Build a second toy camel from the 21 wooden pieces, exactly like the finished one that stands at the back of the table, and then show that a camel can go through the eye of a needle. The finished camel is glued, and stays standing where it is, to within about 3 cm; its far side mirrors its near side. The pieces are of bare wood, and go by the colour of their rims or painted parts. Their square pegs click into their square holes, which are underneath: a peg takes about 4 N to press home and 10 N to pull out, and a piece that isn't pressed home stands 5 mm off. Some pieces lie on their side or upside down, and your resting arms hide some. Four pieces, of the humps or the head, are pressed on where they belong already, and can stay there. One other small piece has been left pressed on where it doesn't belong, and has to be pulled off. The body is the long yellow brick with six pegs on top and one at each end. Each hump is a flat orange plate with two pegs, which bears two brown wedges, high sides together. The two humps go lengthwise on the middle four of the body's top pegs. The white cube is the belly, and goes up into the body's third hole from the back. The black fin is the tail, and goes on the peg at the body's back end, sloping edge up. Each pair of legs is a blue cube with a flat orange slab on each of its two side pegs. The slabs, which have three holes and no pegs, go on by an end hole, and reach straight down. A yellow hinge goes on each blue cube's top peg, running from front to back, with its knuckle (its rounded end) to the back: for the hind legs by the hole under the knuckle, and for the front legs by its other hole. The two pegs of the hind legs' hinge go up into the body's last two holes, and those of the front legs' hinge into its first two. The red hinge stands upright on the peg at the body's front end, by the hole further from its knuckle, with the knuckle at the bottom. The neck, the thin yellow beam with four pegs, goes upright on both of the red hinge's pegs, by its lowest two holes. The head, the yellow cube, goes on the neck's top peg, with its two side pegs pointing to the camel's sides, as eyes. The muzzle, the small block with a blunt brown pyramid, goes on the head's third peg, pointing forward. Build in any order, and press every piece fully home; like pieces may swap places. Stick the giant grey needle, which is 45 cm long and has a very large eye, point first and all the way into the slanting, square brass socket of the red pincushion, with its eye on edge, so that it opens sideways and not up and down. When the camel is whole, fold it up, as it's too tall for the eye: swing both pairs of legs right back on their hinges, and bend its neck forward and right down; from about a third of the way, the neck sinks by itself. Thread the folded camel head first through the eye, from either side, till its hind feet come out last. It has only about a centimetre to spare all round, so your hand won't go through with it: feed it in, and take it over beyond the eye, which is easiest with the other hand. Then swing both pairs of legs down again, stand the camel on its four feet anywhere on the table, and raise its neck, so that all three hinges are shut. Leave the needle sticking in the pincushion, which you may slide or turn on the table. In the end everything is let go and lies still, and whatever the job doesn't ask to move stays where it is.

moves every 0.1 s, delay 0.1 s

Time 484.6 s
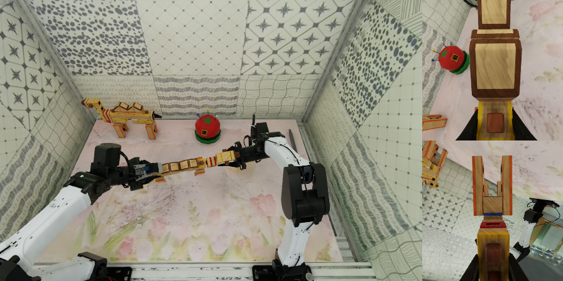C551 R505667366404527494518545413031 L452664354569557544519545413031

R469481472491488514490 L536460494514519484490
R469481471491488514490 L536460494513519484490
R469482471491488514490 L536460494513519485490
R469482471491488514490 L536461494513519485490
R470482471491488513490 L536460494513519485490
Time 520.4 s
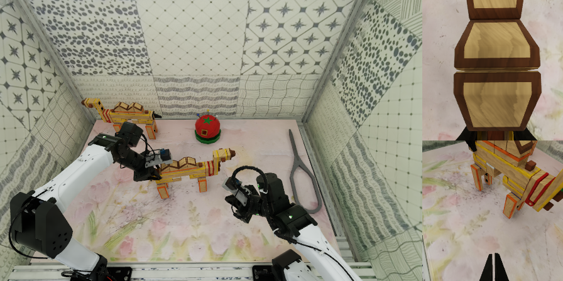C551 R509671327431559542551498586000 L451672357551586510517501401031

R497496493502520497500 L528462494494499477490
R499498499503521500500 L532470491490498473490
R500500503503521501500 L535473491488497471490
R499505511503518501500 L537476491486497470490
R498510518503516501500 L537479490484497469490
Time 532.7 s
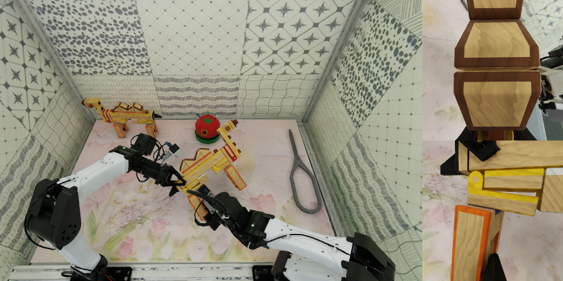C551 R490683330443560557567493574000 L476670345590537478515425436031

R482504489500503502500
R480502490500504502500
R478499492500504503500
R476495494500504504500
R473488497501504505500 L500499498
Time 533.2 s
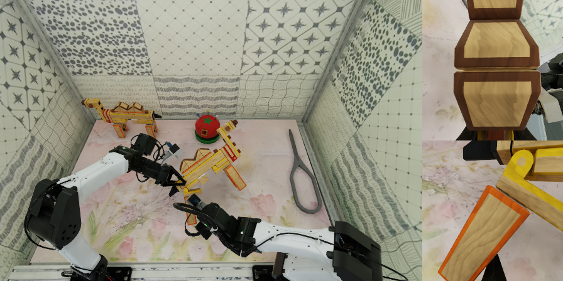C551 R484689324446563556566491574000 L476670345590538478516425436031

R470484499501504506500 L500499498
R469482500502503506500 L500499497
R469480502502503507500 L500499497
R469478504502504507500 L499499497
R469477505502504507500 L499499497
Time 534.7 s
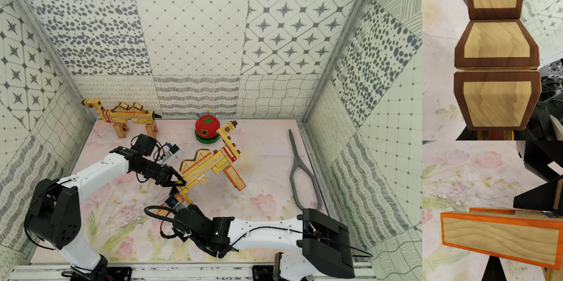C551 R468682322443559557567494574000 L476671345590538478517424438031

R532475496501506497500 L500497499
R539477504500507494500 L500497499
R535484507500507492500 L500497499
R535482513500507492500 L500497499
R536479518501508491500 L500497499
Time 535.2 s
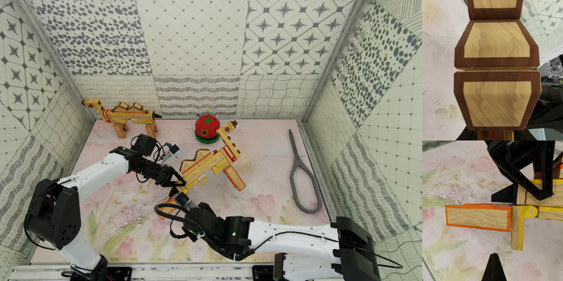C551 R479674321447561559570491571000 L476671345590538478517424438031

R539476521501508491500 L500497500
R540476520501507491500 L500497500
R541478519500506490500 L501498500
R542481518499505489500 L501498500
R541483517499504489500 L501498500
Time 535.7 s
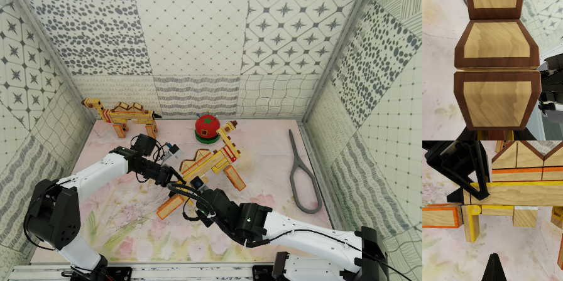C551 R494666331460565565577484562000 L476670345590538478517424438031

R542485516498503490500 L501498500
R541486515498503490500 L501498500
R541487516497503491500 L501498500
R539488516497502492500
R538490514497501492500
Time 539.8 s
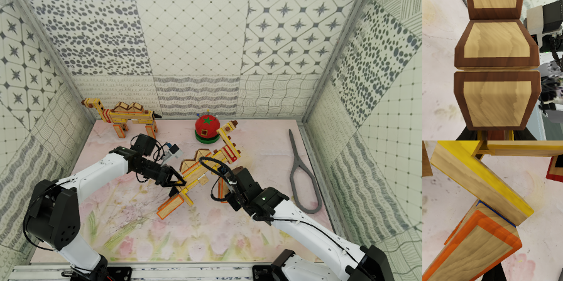C551 R518680342482577561578473557000 L476670345590538478517424437031

R479502487502505502500
R477502489502506502500
R475501491502506502500
R473495495503506503500
R470489499503506503500
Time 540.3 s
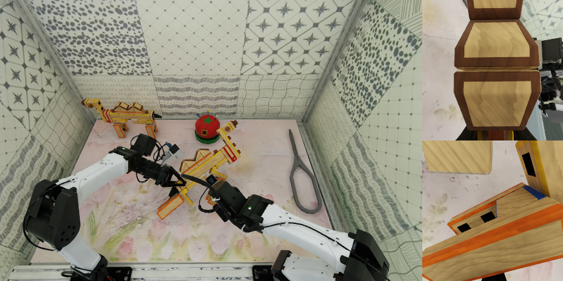C551 R508684335483579559577473558000 L476670345590538478517424437031

R466479505504506504500
R464476507504506504500
R477479507504505504500
R489483506504505503500 L499502499
R504492500504505502500 L499502498
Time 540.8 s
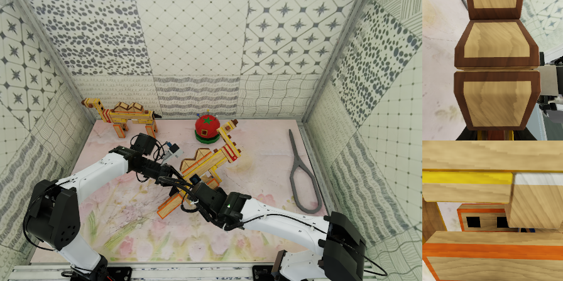C551 R497682336482578560578475557000 L476669345590538478516425436031

R510498495504504502500 L500502498
R510492490504504501500 L500502498
R510485486503503501500 L499502498
R509470491503503501500 L499502499
R512461496502504501500 L499502499
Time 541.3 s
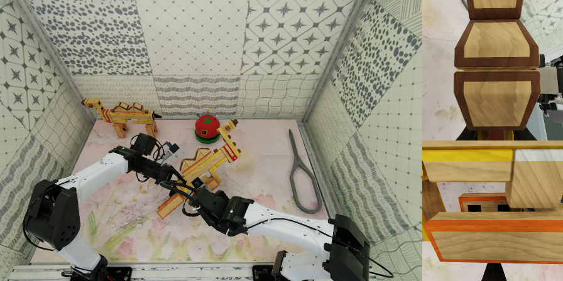C551 R499681332482578560579474556000 L476669345590538478516425436031

R512453509502504501500 L500502498
R514451518502504500500 L500502498
R515460520501503499500 L500502498
R515465521 L499502499
R512467522499499497500 L499502499
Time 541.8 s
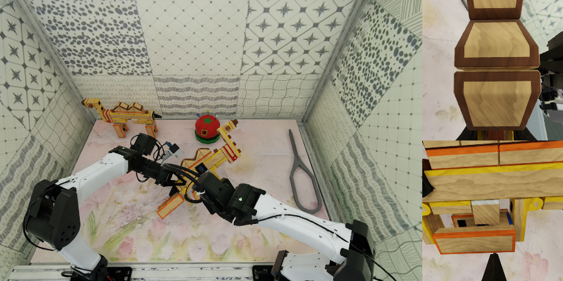C551 R502665339482575563582476552000 L476669345590538478516425436031

R511466525498498497500 L499502498
R507474518498497497500 L500502498
R507476517499497497500 L500502498
R507476519499496497500 L500502498
R508469526499497498500 L499502498
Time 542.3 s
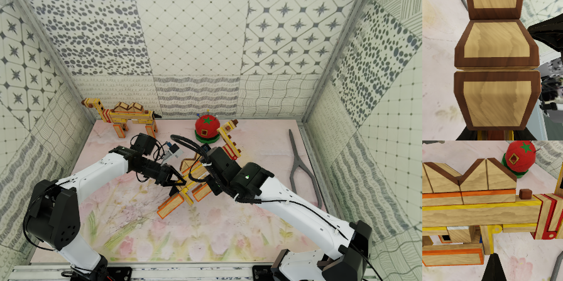C551 R505655349483576562582476552000 L476669345590538478516425436031

R506474519 L499502499
R505477520500497498500 L499502499
R505481523500497497500 L500502498
R505480527500498498500 L500502498
R503486528 L500502498
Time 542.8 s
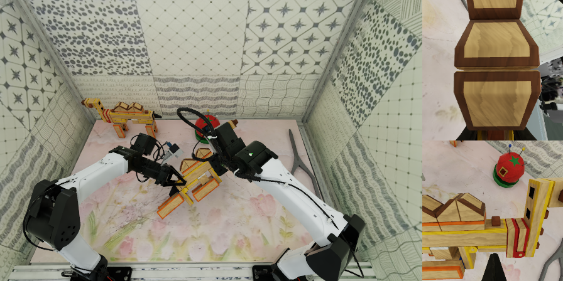C551 R507646361484576563582475551000 L476669345590538478516425436031

R502492524501497499500 L499502498
R500496522501497499500 L499502498
R498500519 L499502498
R495498516502498500500 L500502498
R495498513503499501500 L500502498
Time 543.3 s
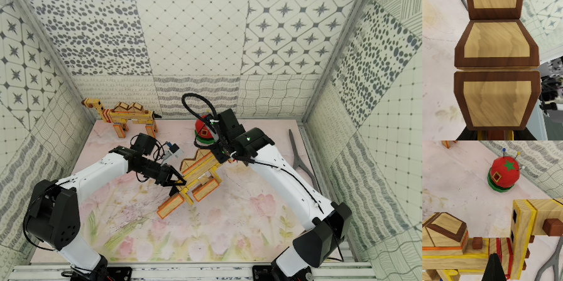C551 R508648369484577561580474553000 L476669345590538478516425436031

R495497512503499501500 L500502498
R496496510503500502500 L499502499
R497498510 L499502499
R497500509 L499502499
R498503509 L500502498
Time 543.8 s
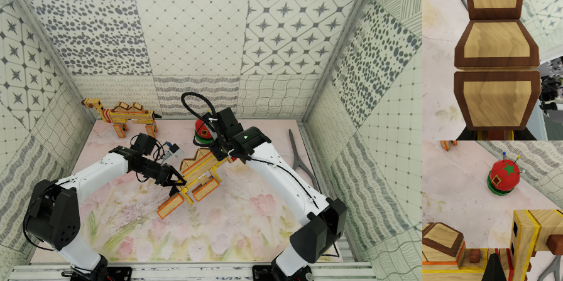C551 R507648373483576563580474553000 L476669345590538478516425436031

R498503507 L500502498
R499503505 L500502498
R499502503 L499502499
R500502502 L499502499
R500502502 L499502499
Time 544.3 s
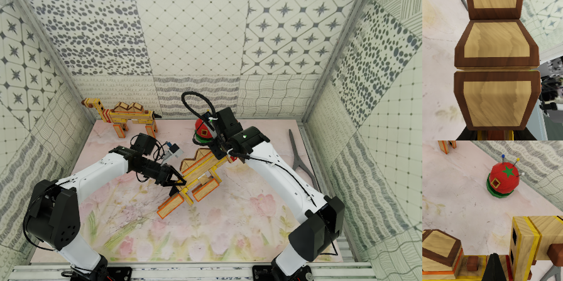C551 R506649374483575564581474553000 L476669345590538478516425436031

R500502502 L500502498
R501502502 L500502498
R501502502 L500502498
R501502501 L499502499
R500502501 L499502499
L500502498
L500502498
L500502498
L499502499
L499502499
L499502499
L500502498
L500502498
L500502498
L499502499
L499502499
L499502499
L500502498
L500502498
L500502498
L500501499
R506495504501500499500 L500501498499500499490
R512490507502500499500
R517489510
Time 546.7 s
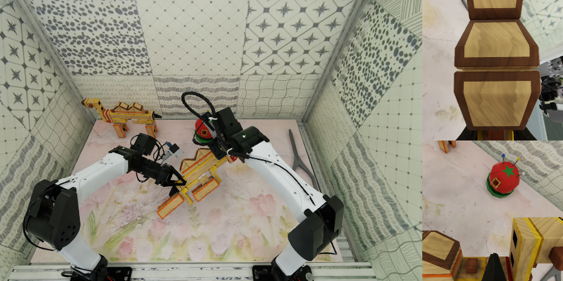C551 R507650375483576563580473553000 L476669345590538478516425436031

R519487511 L500502498
R518488509 L500502499
R520489508 L499502499
R522491507 L499502498
R523491506 L499502498
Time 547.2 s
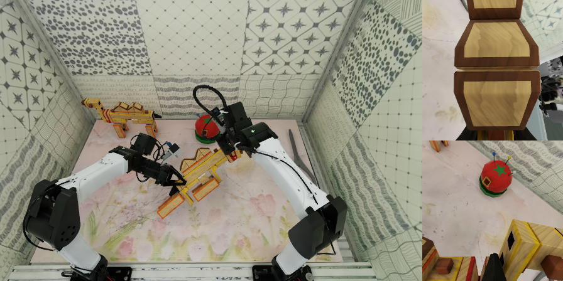C551 R514648379483576563581474553000 L476669345590537478516425436031

R523492504 L500502497
R524493501 L500502497
R524495498 L500502497
R525496496503499500500 L499502498
R524496494503498500500 L499502498
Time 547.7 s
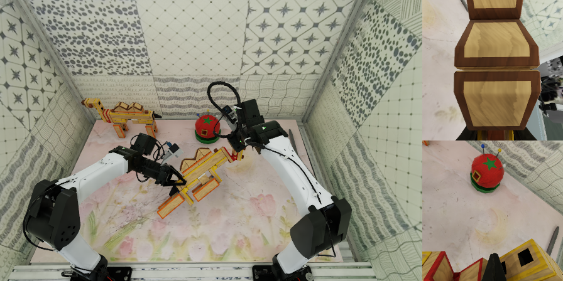C551 R524650381485576563581473552000 L476669345590537478516425436031

R522497493503498500500 L500502498
R521499491503498500500 L500501498
R519501489503498501500 L500501498
R513498491503498501500
R506493494504498501500
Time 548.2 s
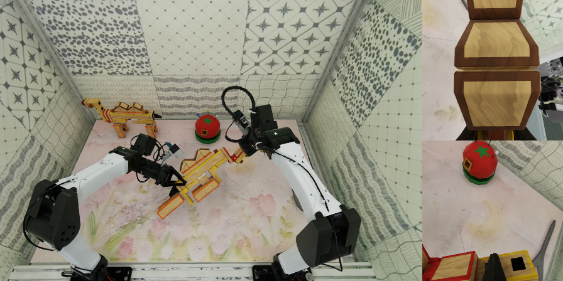C551 R533654379485577562581473552000 L476670345590537478516424437031

R496487500504498501500
R490484502503499501500
R492480497
R496476492
R501474483
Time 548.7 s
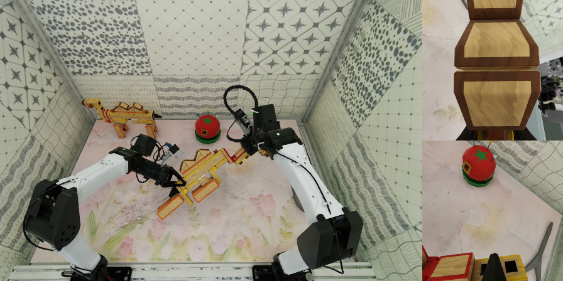C551 R532650380484575565580472552000 L476670344590537478516424437031

R503471478
R503471479
R502468481
R501471483
R501473485
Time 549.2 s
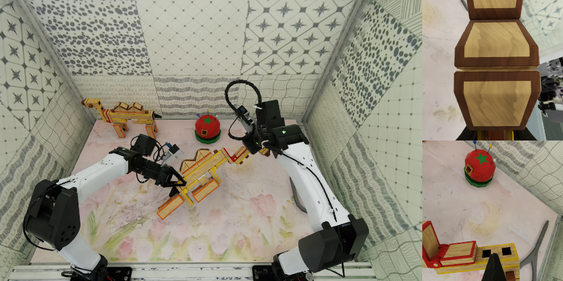C551 R533643376484575564580472553000 L476670344590537478515424437031

R501478486
R500484488
R500486489
R500486490
R499485491
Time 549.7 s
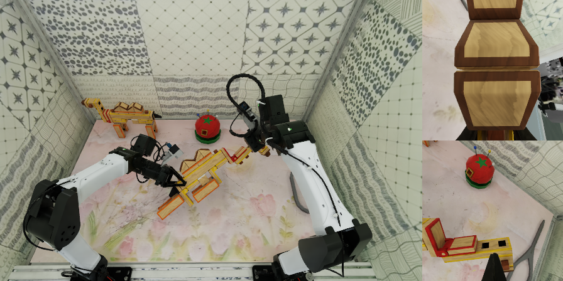C551 R533637374484574565580472552000 L476670344590537478515424437031

R499485492
R499488493
R499492494
R499496494
R499497495
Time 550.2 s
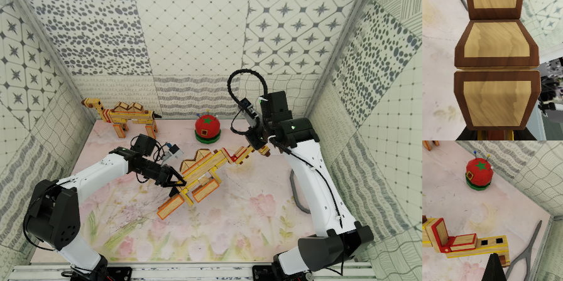C551 R534634373483574565580472552000 L476670344590537478515424437031

R498496496
R498496496
R498495496
R498495496
R498495496
R498495496
R499495496
R499496497
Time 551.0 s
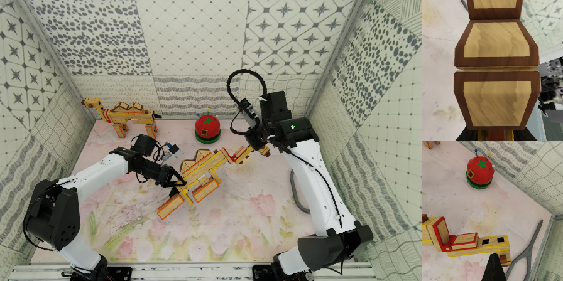C551 R533634372483574565580472553000 L476670344590537478515424437031

R500497498
R500498498
R500498498
R500498498
R500498499
R500498498
R500498499
R500498499
R500498498
R500498499
R500498499
R500498499
R500498499
R500498498
R506502501500502501514 L495498500503499501490
R511506504500503502506 L491497500506498501490
R521512509499505503505 L483496499509496503490
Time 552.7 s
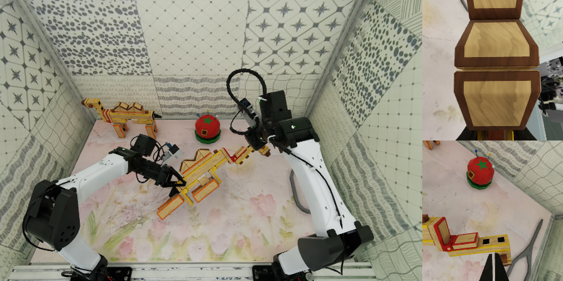C551 R533634372484575565581472552008 L476669344590537478515425435031

R528518512499507503500 L477498501512494504490
R533521515500508505509 L471502504514492507490
R532522516501507505507 L468507505515491509490
R525516514502505505500 L473510506512492510490
R524514514504505505508 L473512506512491511490
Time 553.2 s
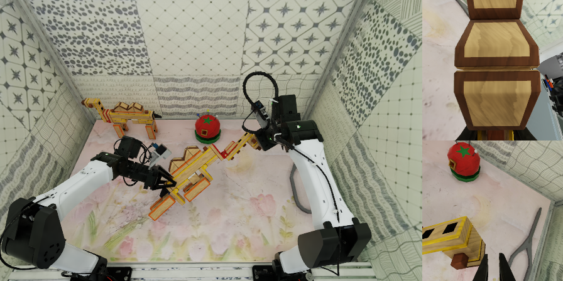C551 R547643377490577563588477542012 L466665343591540492520438425031

R525516515504505506508 L471512505512491512490
R530521516503506506500 L467513505512490513490
R532521517503506506508 L465511507513490514490
R530523519504506506508 L465511507513491515490
R529527519503506506500 L464512505512491516490
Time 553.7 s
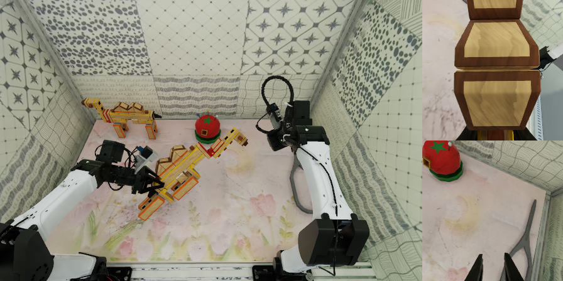C551 R559650382493575566593481532027 L455665343588547508532454417031

R530531519502506506508 L463513504511491517490
R530530519503506506508 L462514504510491517490
R531529519503507506500 L462514504509491517490
R530530518503507506507 L461514504508491518490
R530530518504507506507 L460514503507491519490
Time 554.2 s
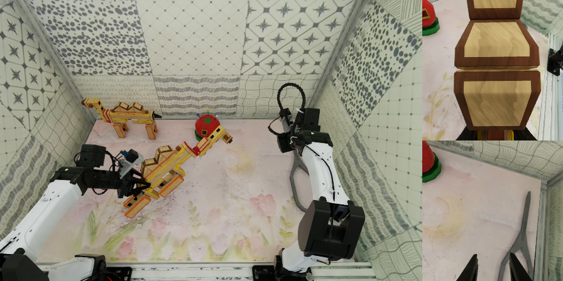C551 R572663388496575566597486521038 L443664343580555525544475414031

R530531517504507506500 L459513502507491519490
R530532517504507506500 L458513502506491520490
R530531517504507506500 L457513502505491520490
R530531516504506505500 L458513501504492520490
R529532515504506505500 L456511501503492521490
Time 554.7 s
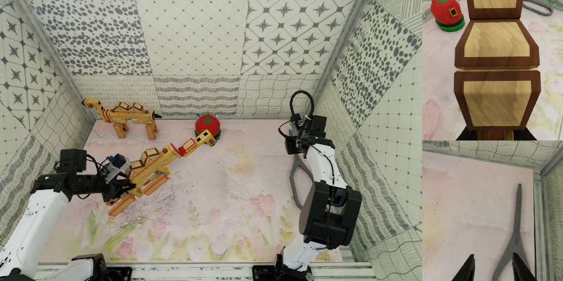C551 R584675394499574567599491511041 L430664343567563539553497415031

R529534515504506505500 L455508501504492521490
R528533514504506505500 L455505502503492521490
R527534513504506505500 L453501503504491522490
R526534513504506505500 L452498503504491523490
R521528510503505504500 L459498503502492520490
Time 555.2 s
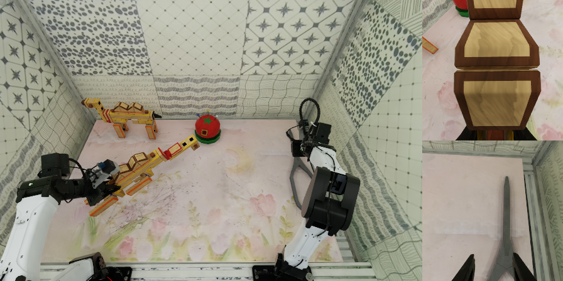C551 R595688399502573569600496501041 L415665342550571550557517420031

R517527510503504504500 L461499502500492518490
R514523509503503503500 L463500502499493517490
R513522509503502503500 L464501501498492516490
R510515505503502502500 L472501502497493512490
R508512505503501502500 L474501501496493511490
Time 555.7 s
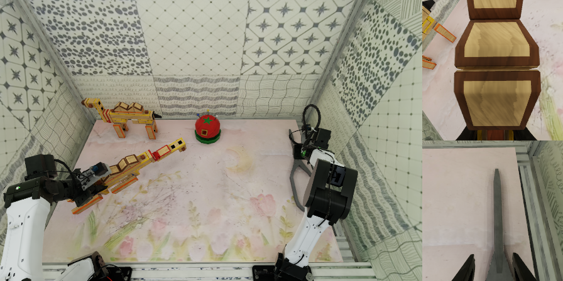C551 R600699402503573569600499497041 L406664342536575555555530422031

R506510505503500501500 L475501501496492509490
R505513504 L474501501496491509490
R504515503 L475501502496491509490
R504511503 L478501502496492508490
R504509503 L478500502496492508490
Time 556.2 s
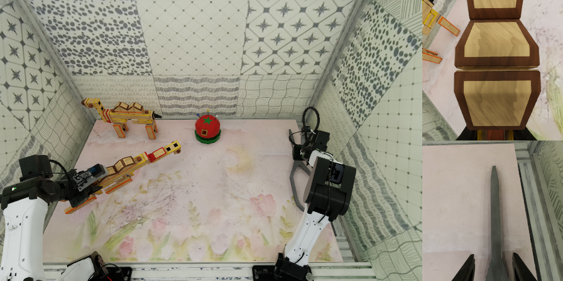C551 R600702404504572570600499496041 L402664342531577556553535423031

R503509503 L477500502496492507490
R503510504 L476500502496491507490
R503508503 L479501502495491506490
R502505502 L482502502495492505490
R502502502 L484501502495492504490
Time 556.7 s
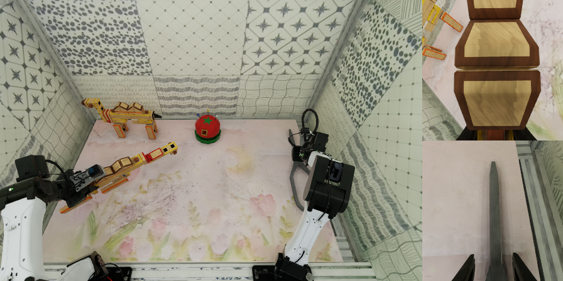C551 R601705405503572569600499496041 L400663341527577557552538424031

R502501502 L484501502495492504490
R502502501 L485501502495492504490
R502502501 L485502502495492503490
R502502501 L485502502495492503490
R502502501 L485502502495492503490
R502502501 L485502502495492503490
R502502501 L485502502495491503490
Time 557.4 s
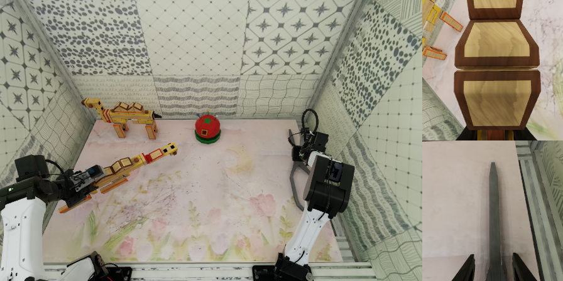C551 R601704405504572570600499496041 L399663341527578557551539423031

R502502501 L485502502495491503490
R502502501 L485501502495491503490
R502502501 L485502502495491503490
R502501500 L485502502495491502490
L485501502495491502490
L486502502495491502490
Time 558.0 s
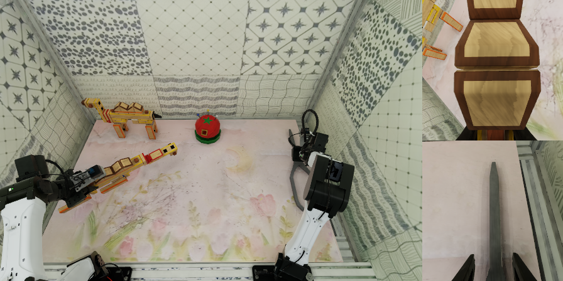C551 R601705406503571570600499497041 L399663341527578557551539423031

L486501502495492502490
L486501502495492502490
L486501502495492502490
L486501502495492502490
L486501502495492502490
L487502502495492502490
L490504501496493502490
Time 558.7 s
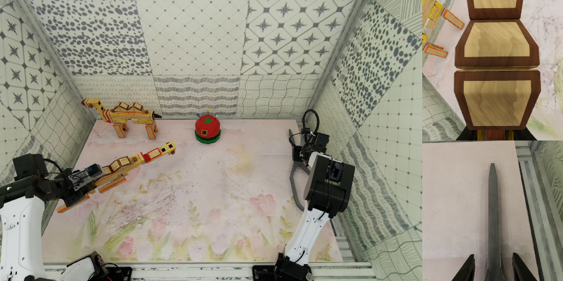C551 R601705406503571571600500497041 L397663342524579557553538424031

L494504500497495501490
L497503500498497501490
L498503500
L498502500
L498502500
